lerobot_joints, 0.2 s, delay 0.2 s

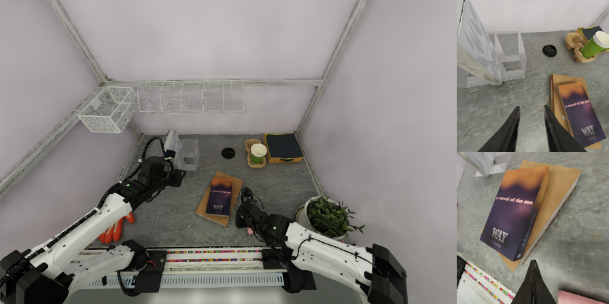R joints 56 52 25 -23 11 46, 168 -108 83, 50 42 -76, 22 -91 -36, 0. L joints -26 66 50 -24 -2 -13, 318 154 194, 70 -30 -65, -28 -95 14, 37. Camera -50 -64 793, 63 0 -78, -1 -100 -1
{"right_j1.pos": 56.3, "right_j2.pos": 52.4, "right_j3.pos": 24.8, "right_j4.pos": -22.8, "right_j5.pos": 11.0, "right_j6.pos": 45.8, "right_grip.pos": 0, "left_j1.pos": -25.7, "left_j2.pos": 65.8, "left_j3.pos": 49.8, "left_j4.pos": -23.8, "left_j5.pos": -1.6, "left_j6.pos": -12.5, "left_grip.pos": 40}

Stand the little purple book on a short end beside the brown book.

{"right_j1.pos": 56.8, "right_j2.pos": 52.3, "right_j3.pos": 25.1, "right_j4.pos": -19.2, "right_j5.pos": 14.6, "right_j6.pos": 46.8, "right_grip.pos": 0, "left_j1.pos": -49.5, "left_j2.pos": 58.7, "left_j3.pos": 34.1, "left_j4.pos": -17.7, "left_j5.pos": -10.9, "left_j6.pos": -29.7, "left_grip.pos": 25}
